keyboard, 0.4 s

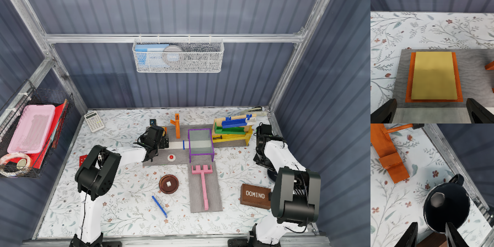R 374 826 426, 45 89 9, 73 -30 -62, 34. L -160 874 611, -4 65 76, 100 1 5, 88. Camera 925, -1 78 63, 100 1 0

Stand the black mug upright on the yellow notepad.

R> x1
